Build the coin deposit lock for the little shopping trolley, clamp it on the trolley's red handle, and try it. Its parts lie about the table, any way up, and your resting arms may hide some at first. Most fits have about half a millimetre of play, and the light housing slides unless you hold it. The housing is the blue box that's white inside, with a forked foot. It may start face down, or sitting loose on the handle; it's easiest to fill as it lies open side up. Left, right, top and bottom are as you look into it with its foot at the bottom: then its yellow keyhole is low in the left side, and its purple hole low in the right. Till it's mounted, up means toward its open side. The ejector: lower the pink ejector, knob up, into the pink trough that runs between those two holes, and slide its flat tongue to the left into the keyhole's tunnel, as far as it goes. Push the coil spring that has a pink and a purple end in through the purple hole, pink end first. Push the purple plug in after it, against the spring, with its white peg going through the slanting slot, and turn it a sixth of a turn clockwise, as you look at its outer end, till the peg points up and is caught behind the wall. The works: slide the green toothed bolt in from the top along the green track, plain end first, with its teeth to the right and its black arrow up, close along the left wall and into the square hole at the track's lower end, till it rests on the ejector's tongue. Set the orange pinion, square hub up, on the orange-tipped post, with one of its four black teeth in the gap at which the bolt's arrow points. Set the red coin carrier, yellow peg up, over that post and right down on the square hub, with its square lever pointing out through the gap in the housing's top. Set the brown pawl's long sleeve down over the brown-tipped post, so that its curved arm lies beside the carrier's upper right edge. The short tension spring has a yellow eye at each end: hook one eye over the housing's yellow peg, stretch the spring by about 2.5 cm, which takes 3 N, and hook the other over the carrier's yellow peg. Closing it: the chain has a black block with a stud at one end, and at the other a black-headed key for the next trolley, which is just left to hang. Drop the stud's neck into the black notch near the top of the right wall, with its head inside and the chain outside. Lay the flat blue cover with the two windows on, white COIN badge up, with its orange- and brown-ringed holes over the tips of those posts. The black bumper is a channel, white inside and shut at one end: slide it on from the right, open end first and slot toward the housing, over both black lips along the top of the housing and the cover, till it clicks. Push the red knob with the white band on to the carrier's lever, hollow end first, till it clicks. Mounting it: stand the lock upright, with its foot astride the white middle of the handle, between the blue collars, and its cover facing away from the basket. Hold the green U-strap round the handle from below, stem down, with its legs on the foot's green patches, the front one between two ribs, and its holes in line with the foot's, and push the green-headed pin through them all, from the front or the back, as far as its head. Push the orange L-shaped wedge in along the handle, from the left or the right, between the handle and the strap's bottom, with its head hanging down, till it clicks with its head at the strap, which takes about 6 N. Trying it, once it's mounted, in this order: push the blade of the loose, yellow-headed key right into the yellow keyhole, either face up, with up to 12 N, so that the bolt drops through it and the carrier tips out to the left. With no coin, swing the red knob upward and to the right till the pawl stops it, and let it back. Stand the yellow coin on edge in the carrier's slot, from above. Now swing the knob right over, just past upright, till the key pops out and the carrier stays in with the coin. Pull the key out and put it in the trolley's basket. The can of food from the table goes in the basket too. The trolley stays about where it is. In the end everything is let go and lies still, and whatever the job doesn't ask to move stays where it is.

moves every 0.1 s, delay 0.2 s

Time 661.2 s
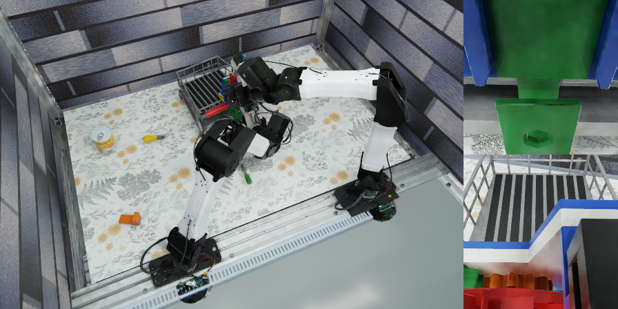C554 R502685448456558569584499554093 L504719446447526581584499555023

R511487487
R514483485
R514481483
R514481484502502501500
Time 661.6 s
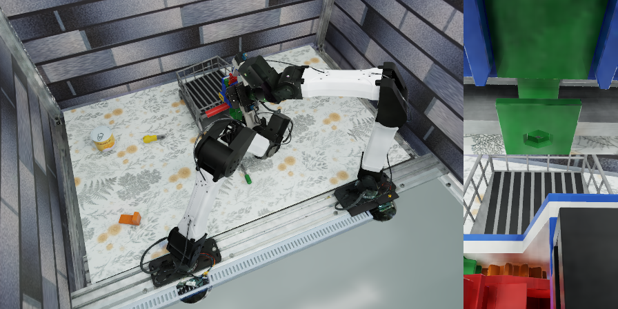C554 R504683446457559568584499554093 L504719446447526581584499555023

R514482485502502501500
R513483486502502501500
R510487490502502501500
R508491495502502500500
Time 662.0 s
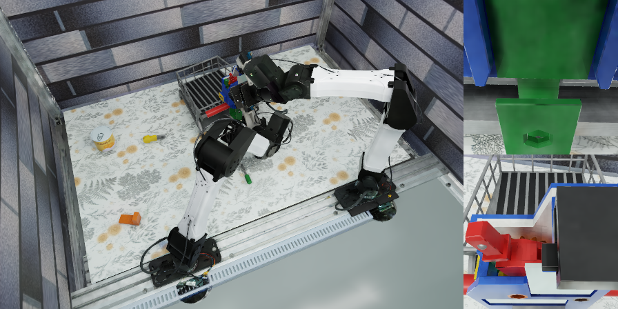C554 R507678441455558568584501555093 L504719446447526581584499555023

R506494499502503500500
R505495500502502500500
R503494500502502501500
R503494500502502501500
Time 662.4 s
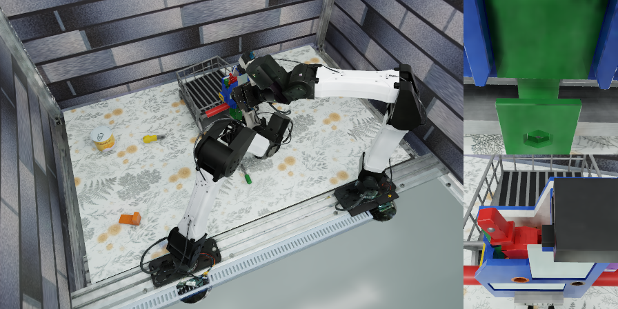C554 R508678439456558568584501554093 L504719446447526581584499555023

R503494500
R502495500
R501497500
hold
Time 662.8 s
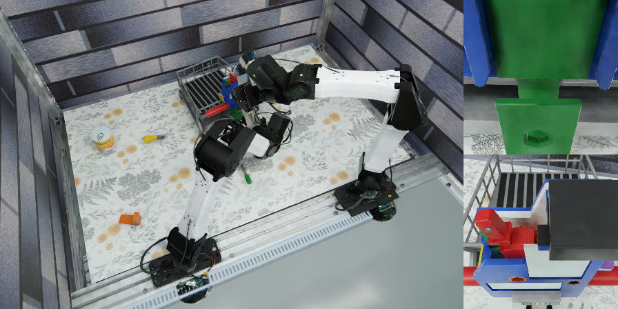C554 R509676439456557569585500553093 L504719446447526581584499555023

hold
hold
R503491503501499499469
R506482506502498499469
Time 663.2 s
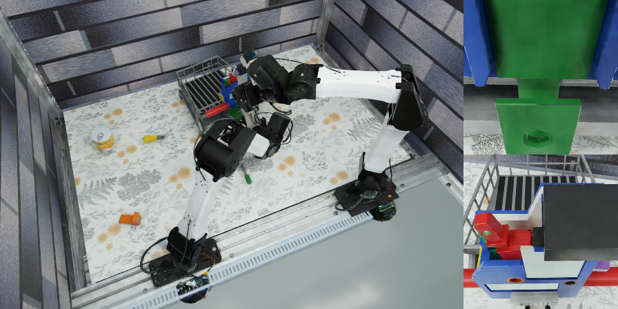C554 R509676439457557570585500553093 L504719446447526581584499555023

R508472509503498500483
R509468509503497500500
R506472514502497500500
R502478515502497500500
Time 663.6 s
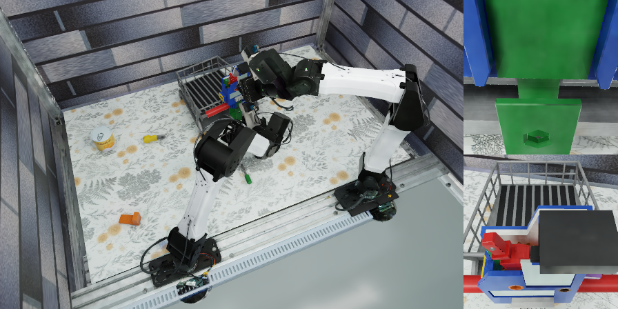C554 R510668441455553571585501553063 L504719446447526581584499555023

R496493515500497499500
R492505514499497498500
R490512510499496497500
R488517509498496497500
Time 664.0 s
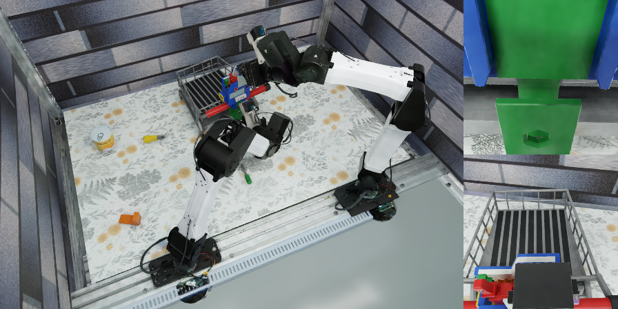C554 R511659445454550573585502552063 L504719446447526581584499555023

R487517509499496497500
R487516509499497498500
R487517510499497498500
R487517510499498498500
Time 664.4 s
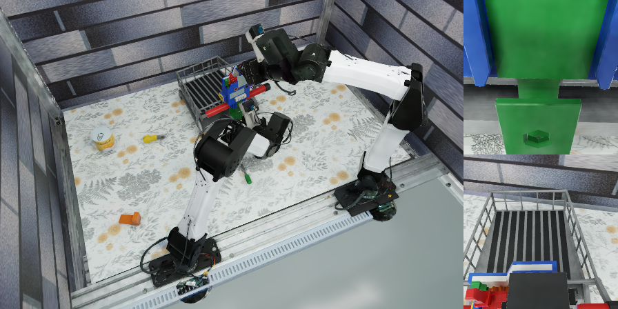C554 R511661447454551573585501553063 L504719446447526581584499555023

R488518510498498498500
R489517509498498498500
R490514507499497498500
R491511505499497499500
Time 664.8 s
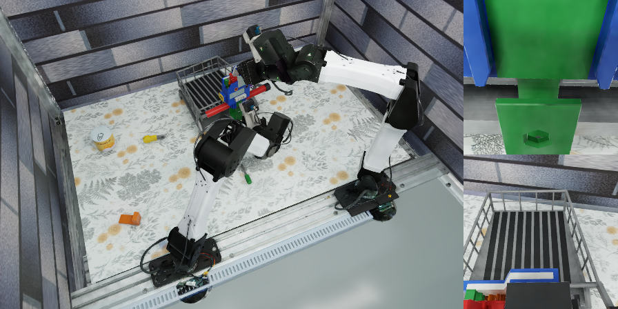C554 R509663449455551573585501552063 L504719446447526581584499555023

R491510504499497499500
R492511504499497499500
R492511504499497499500
R493510503
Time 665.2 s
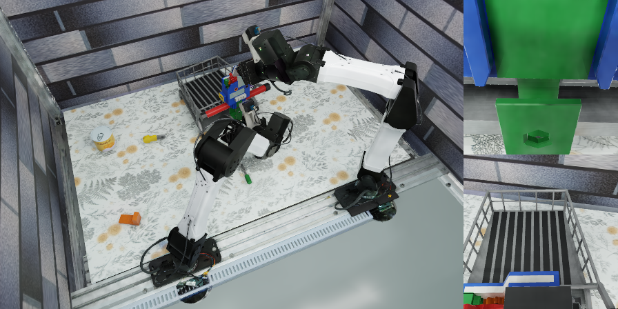C554 R509663450454551573585501553063 L504719446447526581584499555023

R495509501
R498507500
R500505500
R501504500
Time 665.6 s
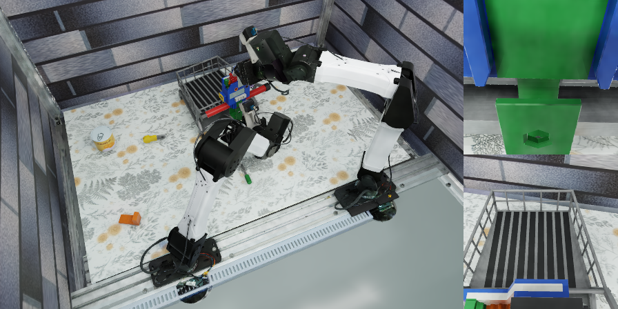C554 R507665450453552571584501555063 L504719446447526581584499555023

R501502500
hold
hold
hold
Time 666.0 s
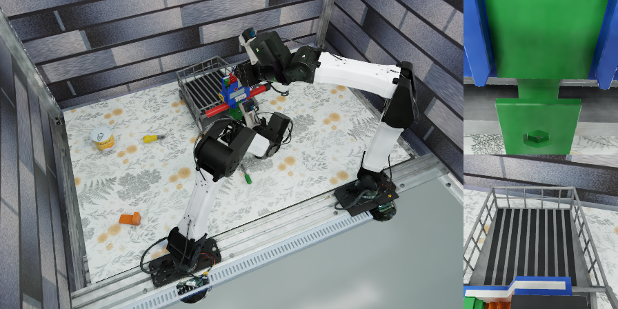C554 R507666450453552571583501555063 L504719446447526581584499555023

R503500501500501500492
R505500503500501500492
R505499503
R504497502
R502496499
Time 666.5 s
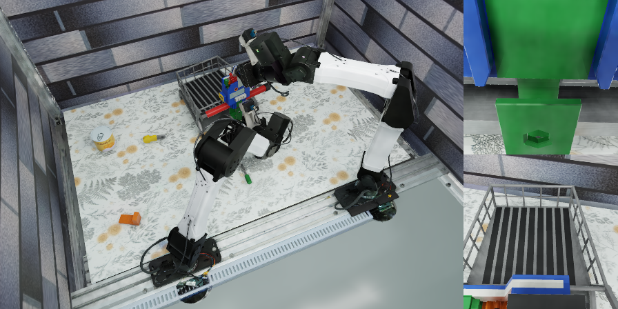C554 R508667451454553571584500554055 L504719446447526581584499555023

R501496498
R501496498
R501495499
R501495499
R501495499
R501495499
R501496499
R501496499
R500497499
hold
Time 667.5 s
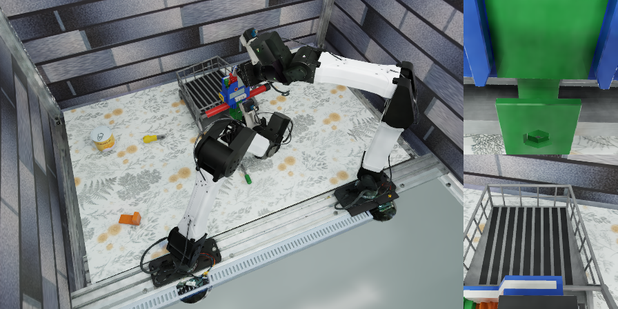C554 R508666451454553571584500554055 L504719446447526581584499555023

hold
hold
R500500500500500500494
R499500500500500500494
R499500500500500500489
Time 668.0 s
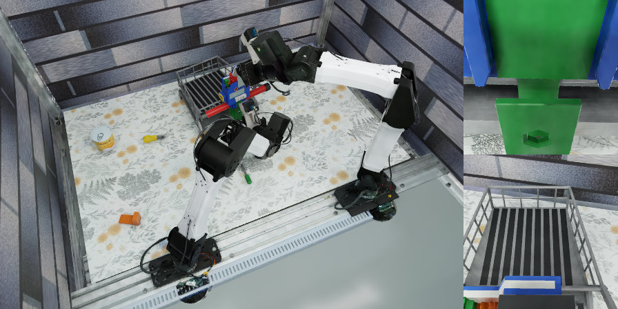C554 R508666451454552572584500554053 L504719446447526581584499555023

R499500500500500500489
R500500500500500499489
R500500500500500499489
R500500500500500499494
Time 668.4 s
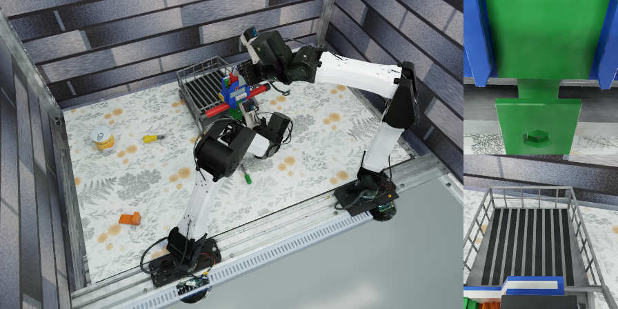C554 R508666451453552571584501555041 L504719446447526581584499555023

R500500501500500499494
R500500501500501499516
R500500501500501499516
R500500500500500500511
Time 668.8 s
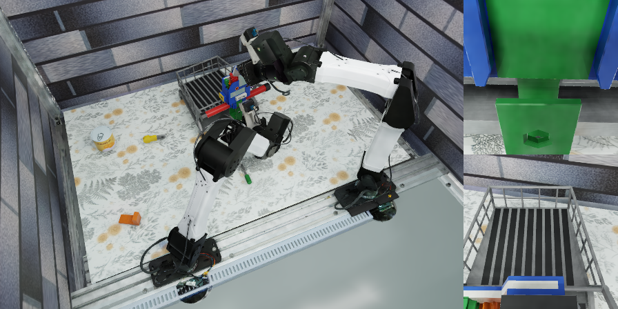C554 R508666451453552571584501555044 L504719446447526581584499555023

R500503501
R501505501
R500505500
R500505500
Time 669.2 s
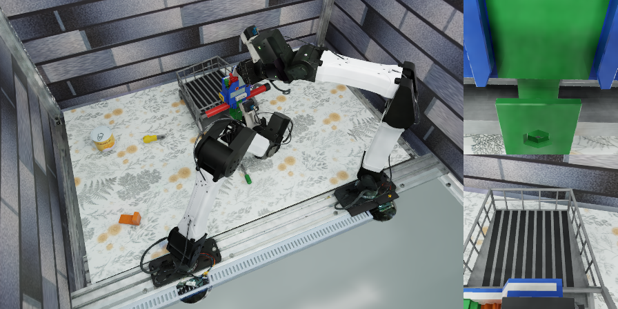C554 R508665451453552571584501555055 L504719446447526581584499555023

R500504500
R506501494499501499500
R511497488499502498500
R513497482
R513494478
R509500477498502502500
R506509480497502502500
R502518481497502501500
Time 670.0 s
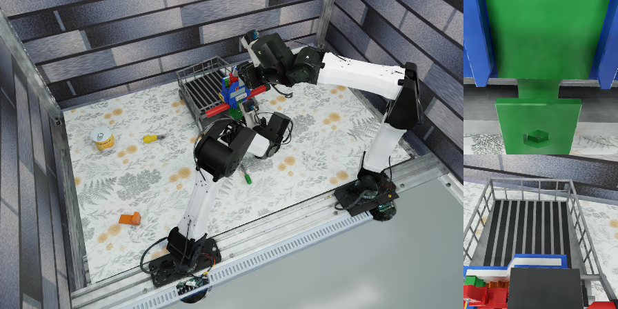C554 R510665446454554571584499555055 L504719446447526581584499555023

R500520483497502501500
R500510488498502502500
R498505494499502504500
R498504498500502505500
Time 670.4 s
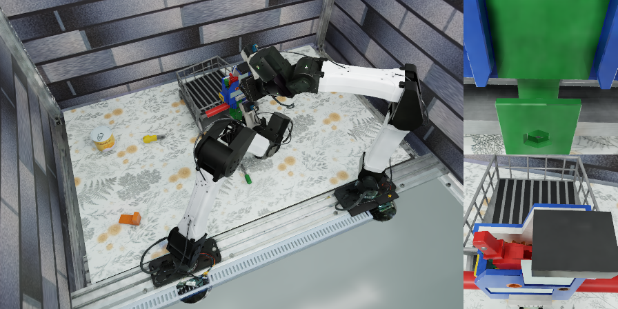C554 R510674440456558568583498555055 L504719446447526581584499555023

R497507498500501504500
R498506499500501504500
R497502499501501504500
R498501500501501504500
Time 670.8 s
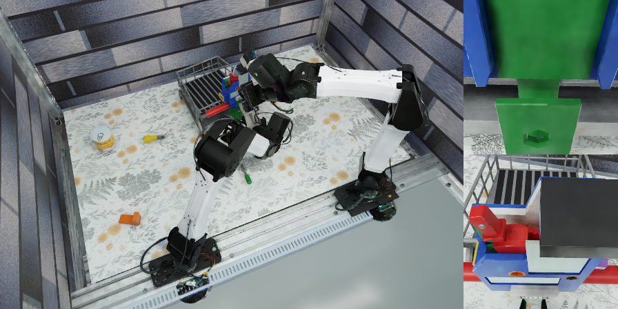C554 R510677439456559568584498555055 L504719446447526581584499555023

R499502500500501503500
R499503501
R499502501
hold
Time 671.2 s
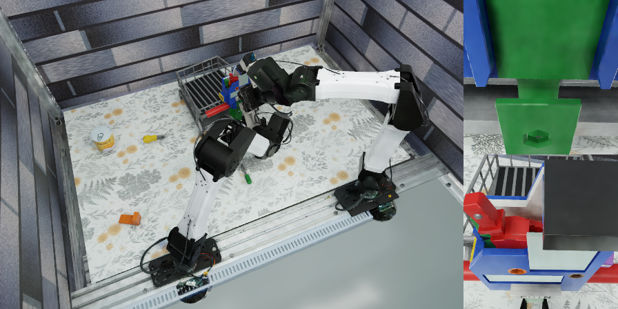C554 R509680440456558568584498555055 L504719446447526581584499555023

R499498500
R499497500
R500497500
R500497500
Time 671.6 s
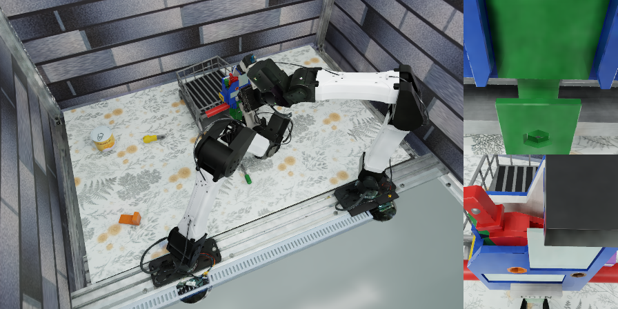C554 R509680440456558568584499555055 L504719446447526581584499555023

R501498500
R501497500
R501498500
R501497500
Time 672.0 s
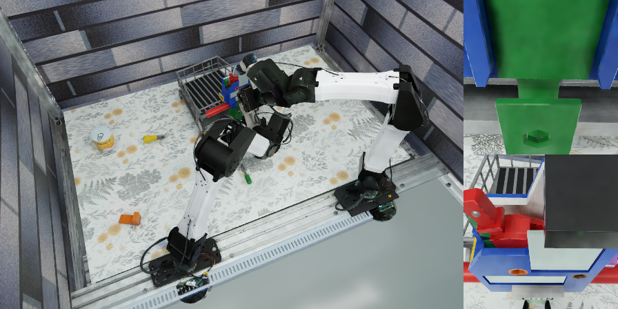C554 R509680440456558569584500554055 L504719446447526581584499555023

R501497500
R501497500
hold
hold
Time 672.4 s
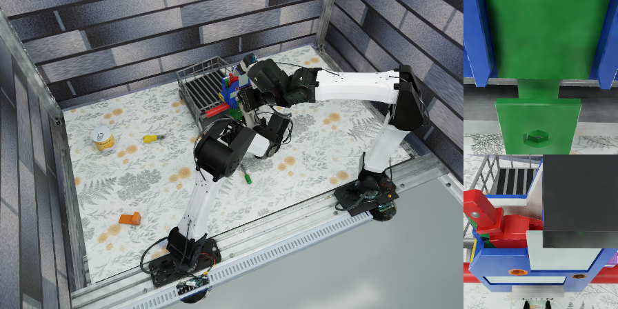C554 R509680440455557569584501554055 L504719446447526581584499555023

hold
hold
R498502502501500500460
R495505505501499501460
R495508507502499501463
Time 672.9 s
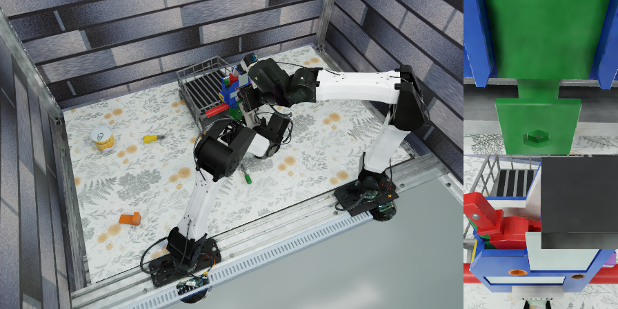C554 R509680440455557569584501554037 L504719446447526581584499555023

R494510507502499500484
R495509507
R495509507
R495513506
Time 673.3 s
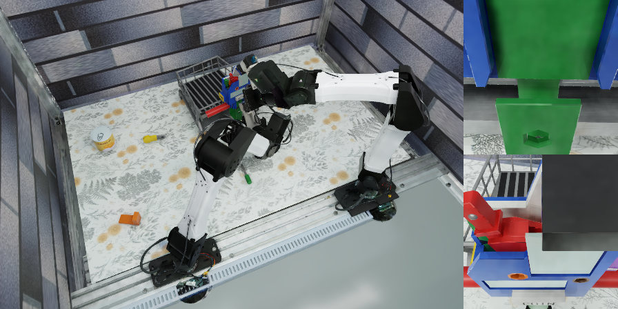C554 R508680441454555570584502554000 L504719446447526581584499555023

R496517506500499497500
R496516505499499497500
R496514504499499497500
R495513502499498497500
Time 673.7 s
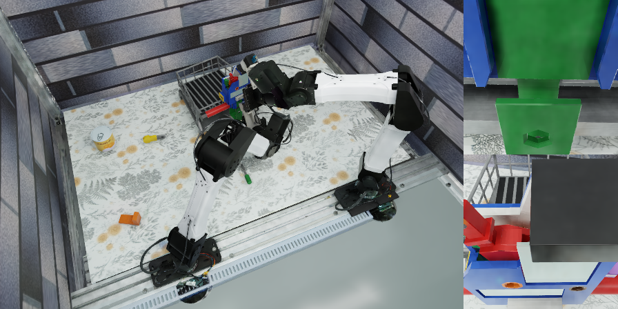C554 R508681442454554570584502554000 L504719446447526581584499555023

R495513501499498497500
R496513501499498497500
R496514501499498496500
R496512501499498497500
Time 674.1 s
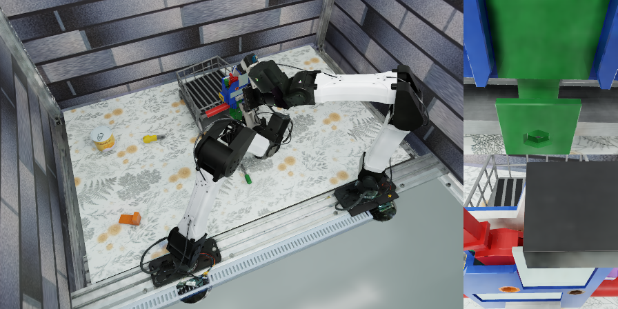C554 R508682443454554571584502553000 L504719446447526581584499555023

R497507500
R499502500
hold
hold
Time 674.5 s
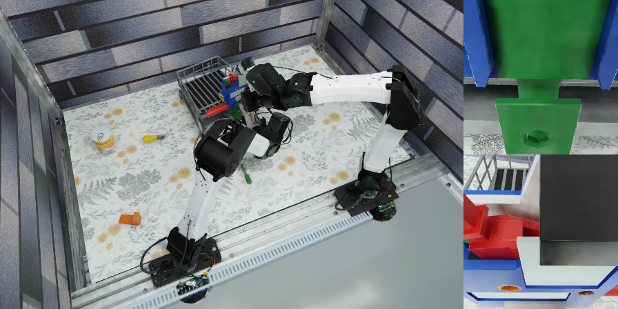C554 R507685443455556569584500555000 L504719446447526581584499555023

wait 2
R500499501
R498499502
R497499504
R496499505
R495498505
